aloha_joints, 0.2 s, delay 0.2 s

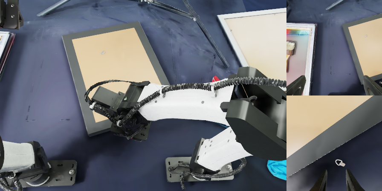R joints 65 85 45 -47 6 81, 114 -25 35, 11 0 -99, -28 -96 -3, 32. L joints 13 77 98 -83 6 11, 277 276 319, 49 0 -87, 1 -100 0, 94. Camera -122 1 721, 46 -9 -88, -4 -100 8
[0.230, 1.340, 1.718, -1.450, 0.109, 0.195, 1.00, 1.130, 1.491, 0.780, -0.818, 0.096, 1.414, 0.34]

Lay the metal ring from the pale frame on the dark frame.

[0.230, 1.340, 1.718, -1.450, 0.109, 0.195, 1.00, 1.144, 1.568, 0.795, -0.837, 0.128, 1.857, 0.35]
